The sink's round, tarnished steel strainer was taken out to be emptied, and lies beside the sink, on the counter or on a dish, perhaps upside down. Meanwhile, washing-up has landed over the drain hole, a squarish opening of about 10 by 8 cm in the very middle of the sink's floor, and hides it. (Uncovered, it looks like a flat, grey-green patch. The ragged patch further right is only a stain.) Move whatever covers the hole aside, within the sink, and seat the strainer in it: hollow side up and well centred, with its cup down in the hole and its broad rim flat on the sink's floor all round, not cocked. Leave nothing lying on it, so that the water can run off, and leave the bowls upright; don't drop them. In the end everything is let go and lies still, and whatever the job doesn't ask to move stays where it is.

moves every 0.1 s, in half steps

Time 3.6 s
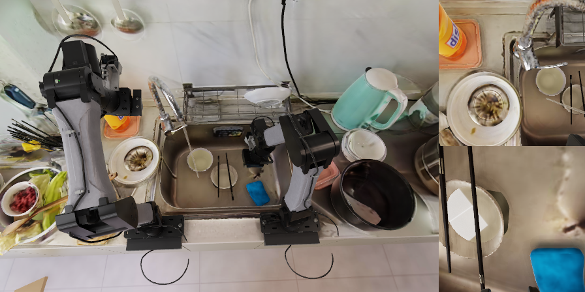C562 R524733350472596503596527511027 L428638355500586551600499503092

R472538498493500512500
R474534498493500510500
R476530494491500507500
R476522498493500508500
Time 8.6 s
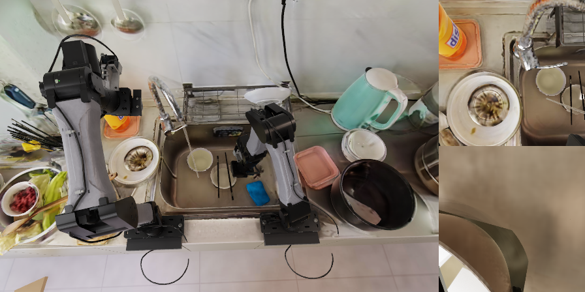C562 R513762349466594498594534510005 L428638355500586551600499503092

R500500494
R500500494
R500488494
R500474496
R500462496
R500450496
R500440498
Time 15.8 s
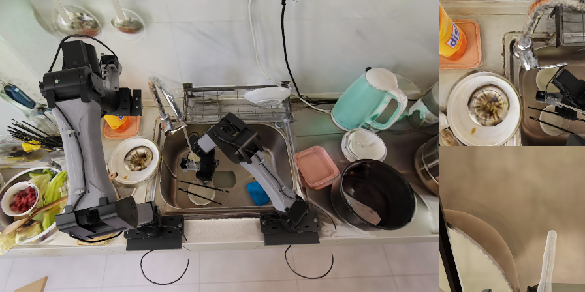C562 R479756339488594469526533591025 L428638355500586551600499503092

R511522493496498496500
R510522495496498496500
R510522495496498496500
R511522493496498496500
R510522495496498496500
R511522493496498496500
R511522493496498496500
R510522495496498496500
R511522493496498496500
R511522493496498496500
R511522493496498496500
R511522493496498496500
R511522493496498496500
R508518495
R504510498
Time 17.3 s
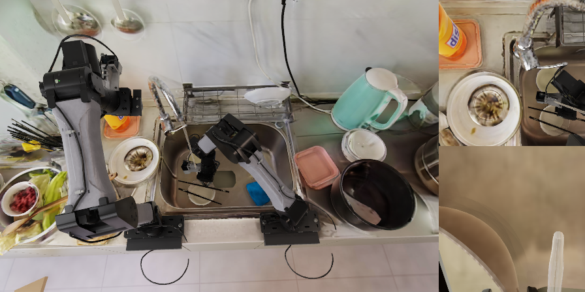C562 R480758338490594467526534590025 L428638355500586551600499503092

hold
hold
hold
hold
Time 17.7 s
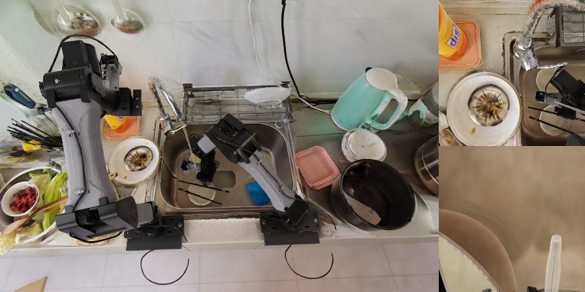C562 R480758339490594468525534591025 L428638355500586551600499503092

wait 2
R506480506 L492530497494500500500
R507460513 L484558495486500499500
R507458513 L486556495486500499500
R503446518 L480556497488502501480
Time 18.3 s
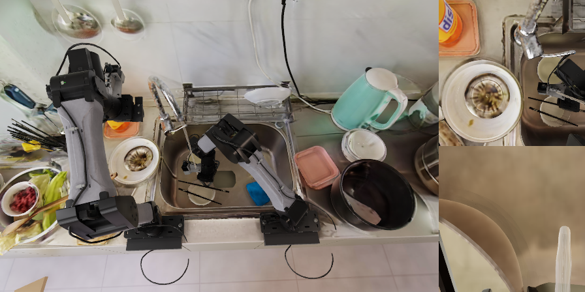C562 R481758337492593465525536590025 L427646354500590544600497504088

R498436528504504502500 L476560500488502503480
R496426534508506505500 L474574498484502503489
R494424534509514509500 L472578498482502503482
R498426530511524513500 L468582500480502503483
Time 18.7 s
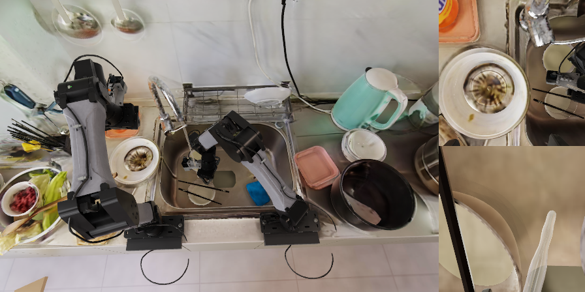C562 R481752340490594466526535590025 L424658352501594535600497505061

R507436520509528511500 L468582502478502503491
R513440515509536513500 L466584500476502502482
R509442517511538517500 L466584498476502502482
R507438516513540521500 L466582494476502502490
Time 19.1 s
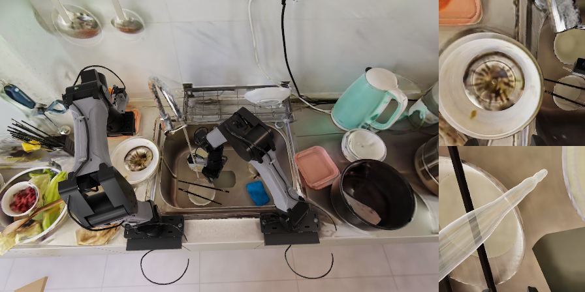C562 R487746338486594469538534586025 L420671351502597522600497505039

R511432521514540523500 L466584492476502502485
R516430523514542525500 L466586492474504502485
R518432523514540523500 L469582490476504502492
R526432524514540523500 L473580490476502502500
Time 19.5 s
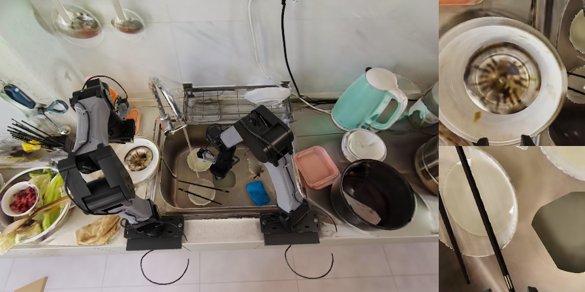C562 R494738338476594475551534579025 L416684350502599510600498505025

R535430522514542525500 L477578488478502503500
R535432520514538523500 L481570489480502503500
R540430527514538523500 L487548489486502503500
R540430531514536523500 L491526489492502501500
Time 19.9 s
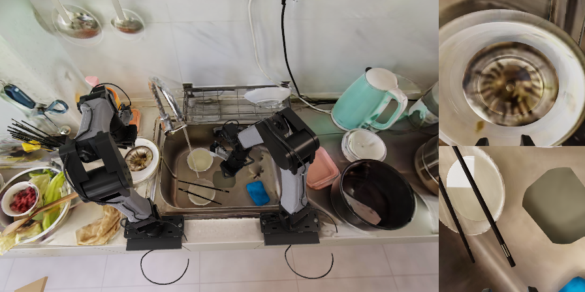C562 R503729339467593484562534571025 L414692350501600503600499505025

R548432529515536521500 L493510491
R552432530515536521500 L495508488494502500500
R554434526513534521500 L497508486492502499500
R559436524509534519500 L497508486492500499500
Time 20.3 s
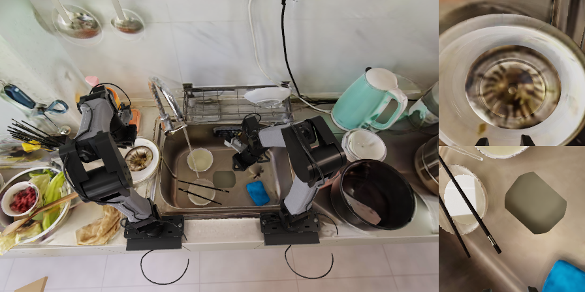C562 R513721344458591497572535560026 L413693351500600504600499505025

R561438518507532516500 L497508486492500499500
R563440512505530516500 L497508486492500499500
R562442508505528516500 L497508486492500499500
R562442506507528516500 L499508486492500499500
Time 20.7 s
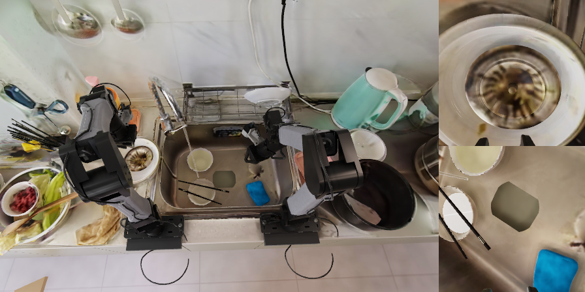C562 R525712349454588508580538546026 L413693351500600504600499505024

R556444502507524516500 L499508486492500499500
R548446499507522516500 L499508486492500499500
R532456496505516514500 L499508486492500497500
R522460497505512512500 L499508486494500498500
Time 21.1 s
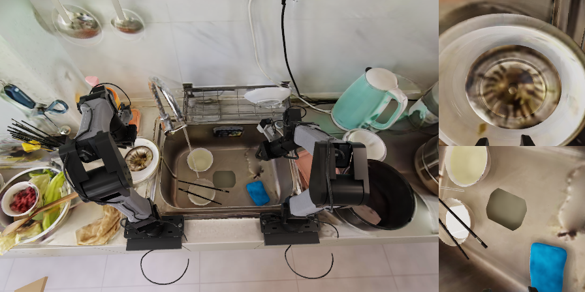C562 R534707350451586514584542536026 L413693351500600504600499505024

R518462501507510511500 L501508486494500498500
R518460505511510511500 L501508486494502500500
R515458511513508509500 L501508486492502499500
R511460513513506509500 L501508488494502500500
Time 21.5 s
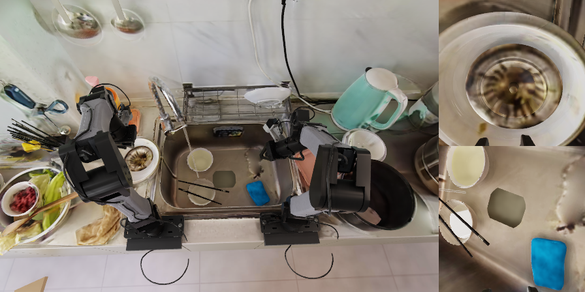C562 R538705349450585516584544531026 L413693350500600504600499505024

R509462515514506507500 L501506488494502500500
R511462515514506507500 L501506488494502498500
R511462515514506507500 L501506488494502498500
R509462517514506505500 L501506488494502498500
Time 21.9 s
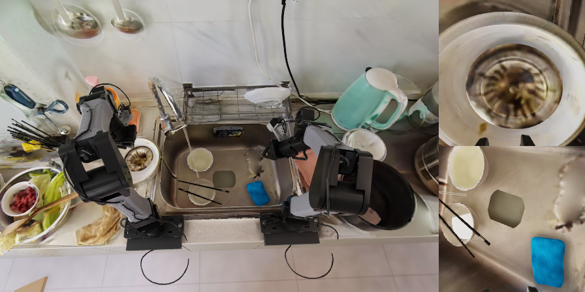C562 R540703349449584518585545528026 L413693350500600504600499505024

R505468514514504505500 L501506488494502500500
R501470514514502505500 L501506488494500500500
R499472514514502505500 L501506488494500500500
R499474514514502503500 L501506488494500500500
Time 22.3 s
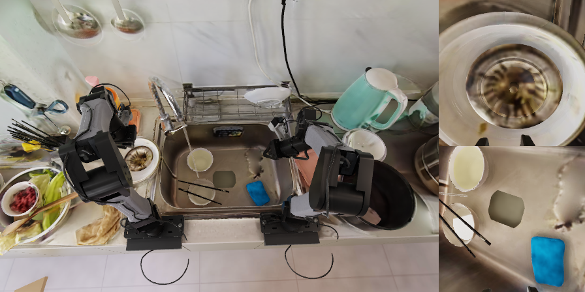C562 R540702349449584518585546527026 L413693350500600504600499505024

R499474516514502503500 L501506488494500500500
R499474516514502503500 L501506488494500498500
R499474514514502503500 L503506488494500498500
R499474514514502503500 L503506488494500498500
R499474514514502503500 L501506488494500500500
R499474514514502503500 L501506488494500500500
R499474514514502503500 L501506488494500500500
R499478514512500503500 L501506488494500500500
R499488510508500503500 L501506488494500500500
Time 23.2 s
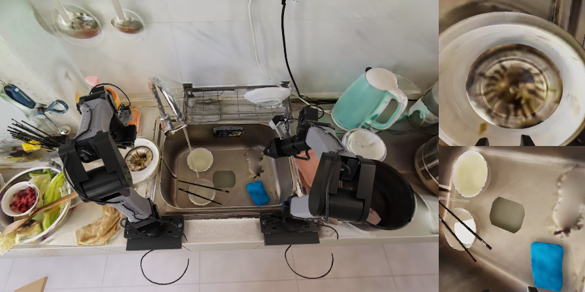C562 R540699350448583522584545529026 L413693350500600504600499505024

R499496508 L503506490494500498500
R500498506 L503506490494500498500
R500498506 L503506490494500498500
R500498506 L503506488494500498500
R502498506 L503506488494500498500
R502498506 L501506488494500500500
R502498506 L501506488494500500500
R500498506 L501506488494500498500
R500498506 L503506490494500498500
R500498504 L503506490494500498500
R500498506 L503506488494500498500
R500498504 L501506488494500500500
R502498506 L505536484494500500500
R500498504 L507566478494500498500
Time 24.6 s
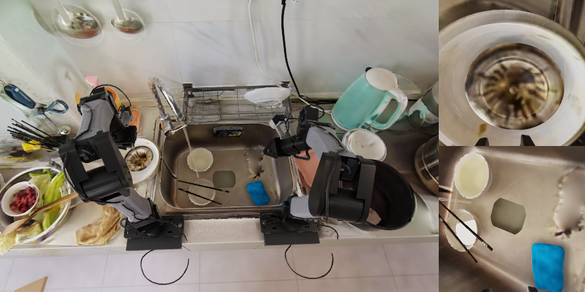C562 R540699350448582522584546529026 L413695349501600502600499505024

R500498504 L507564480
R502498506 L503560492
R500498506 L498554504
R500498506 L500556502
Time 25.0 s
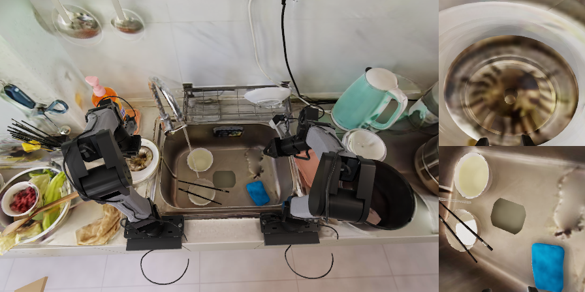C562 R540699350448582522584546529026 L414705346502600500600498505024

R500500504 L498542502
R500500504 L498534506
R500498504 L498530506
R500498504 L500532502
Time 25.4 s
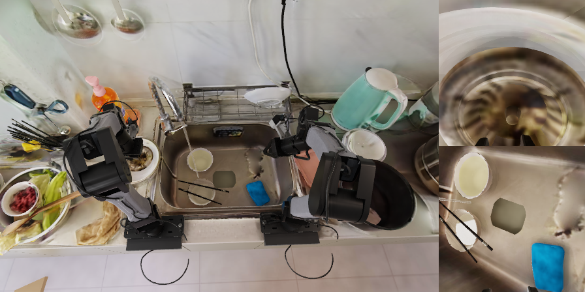C562 R540699350448582522584546529026 L414711347501600501600499505024

R500500504 L500530498
R500500504 L500522498
R500498506 L500520498
R500498504 L502520496
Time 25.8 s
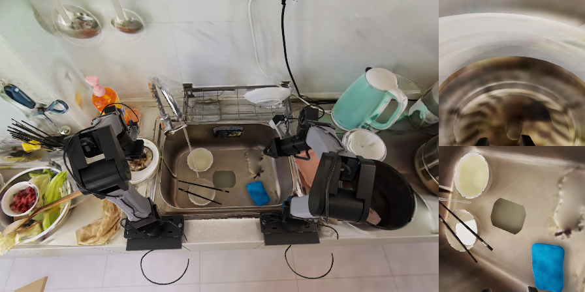C562 R540699350448582522584546529026 L414713347501600502600499505024

R500498506 L502524494
R500498504 L502524494
R500498504 L502518496
R500498506 L502512496
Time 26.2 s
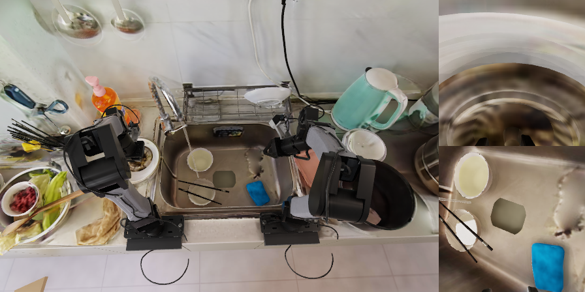C562 R540699350448582523584546529026 L414715347501600502600499505024

R500498504 L502512494
R500498506 L502512494
R502500504 L502512494
R500500504 L502512494
R500498504 L502512494
R500500504 L502510494
R500500504 L502510494
R500498506 L502510494
R500498504 L502510494
R500498504 L502510494
R500498506 L502510494
R500500504 L502510494
R500500504 L502510494
R500500504 L502510494
R500498504 L502510494
R500498504 L504510494
R500498504 L502510494
R500500504 L502510494
R500498504 L502510494
R500500504 L502510494
R500500504 L504510494
R500500504 L502510494
R500500504 L502510494
R500500504 L502510494496500500476
R500500504 L502510494496500500476
L501510492496500502489
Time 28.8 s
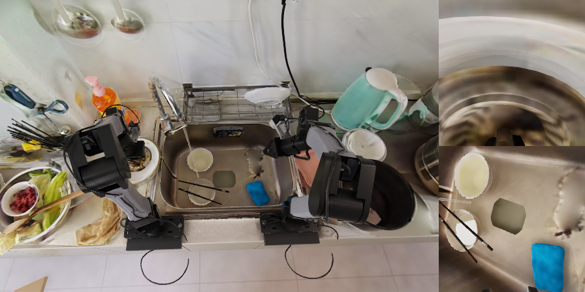C562 R540699350448582523584546529026 L414715347502600502600498505012

L503510492496500500488
L501510492496500500488
L501492492
L500474494
L500458496
L500440498
L498426502
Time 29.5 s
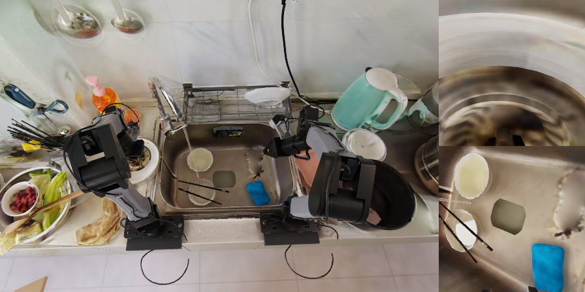C562 R540699350448582523584545529026 L414712348502600500600498505012

L498418502
L502430496
L503446492
L505460490
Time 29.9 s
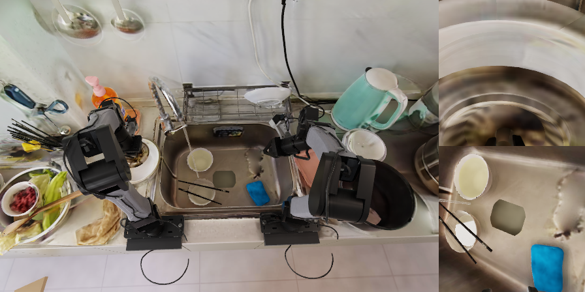C562 R540699351448582523584545530026 L414708348502600499600498505012

L503464492
L500464496
L500464498
L500464500
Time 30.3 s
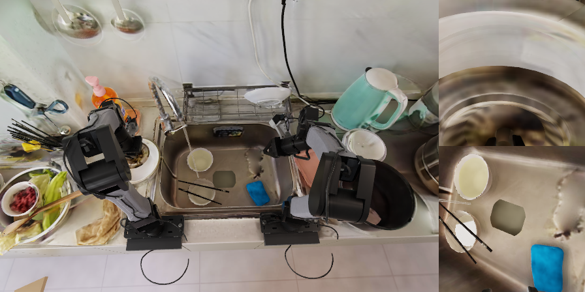C562 R540699351448582523584545530026 L414708347502600499600498505012

L500464500
L500464500
L500466500
L500470502
L500480500
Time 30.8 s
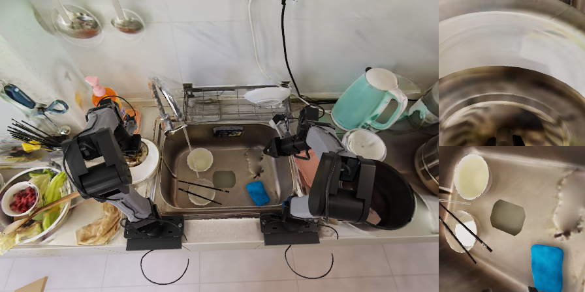C562 R540699351448582523584545530026 L414704347502600501600498505012

L500490498
L500490500
L500490502
L500490502
L500492502
L500492502
L500492502
L500492502
L500492502
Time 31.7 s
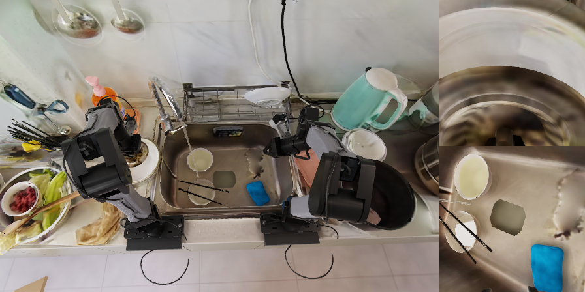C562 R540699351448582523584545530026 L414704347502600500600498505012

L500492502
L500492502
L500494502
L500496502
hold
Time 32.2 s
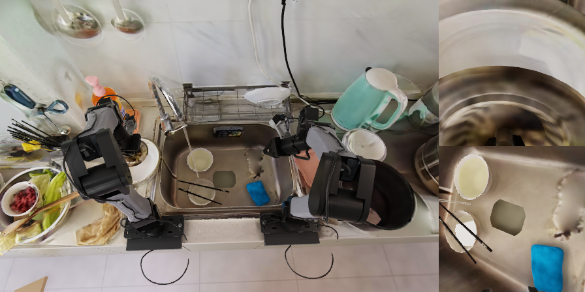C562 R540699351448582523584545530026 L414703347502600501600498505012

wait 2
L529480488504500500490
L558460474506500498490
L581454463512500495490
L589466452513498489490
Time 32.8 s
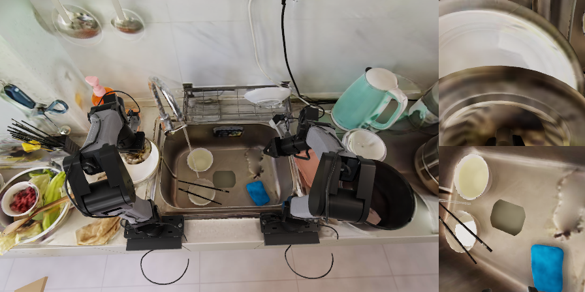C562 R540699351448582523584545530026 L421695346499600509600501501012

L590484446511494485490
L567502460505492484490
L570508467511494483490
L576514469517494479490
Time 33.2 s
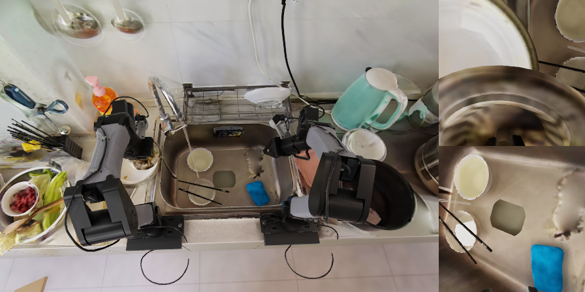C562 R540699351448582523584545530026 L431692339502599516600498501012

L588516468523496480490
L592520478532494478490
L589530490534492478490
L589538494532492478490
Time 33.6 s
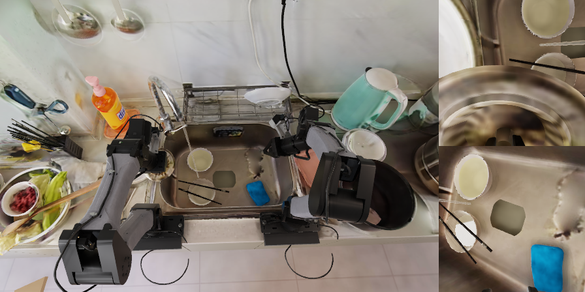C562 R540699351448582523584545530026 L445694332509595528600491497012

L586544506527490480490
L581550513525488482490
L575554519523484486490
L548538525519482489490
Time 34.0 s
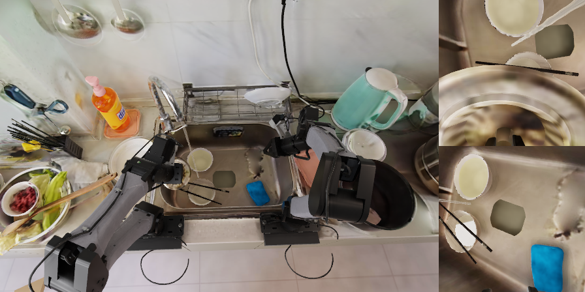C562 R540699351448582523584545530026 L459703327517593534599485492012

L546536533517482491490
L551542540515482493490
L566562530510486495490
L548552525508486495490
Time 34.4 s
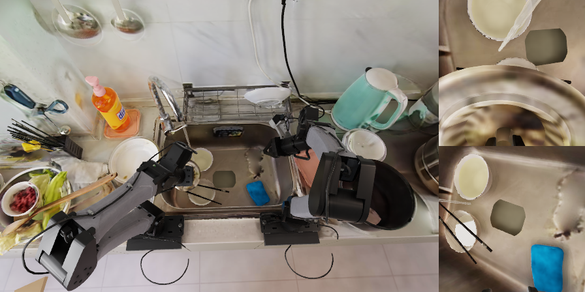C562 R540699351448582523584545530026 L466709328516592535599486494012

L546548533506484494490
L553546542506484494490
L565562540500488498490
L554546534502490496490
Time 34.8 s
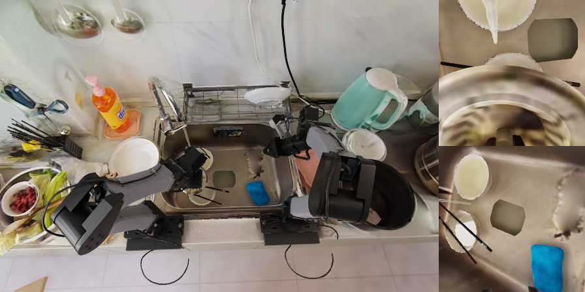C562 R540699351448582523584545530026 L471720328510595529600490498012

L561534546505490492490
L572532557503490492490
L579552553494492498490
L558542538496494496490
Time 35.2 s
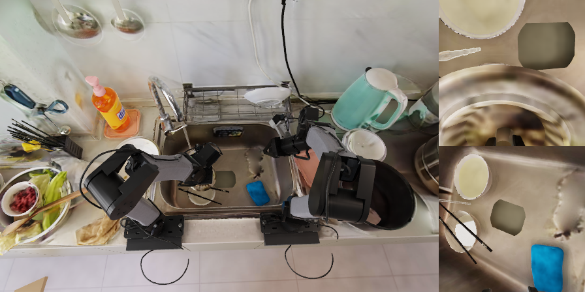C562 R540699351448582523584545530026 L479726334507596525600492500012

L556546534494494496490
L558552532488494499490
L568568535480496501490
L553554522484498499490
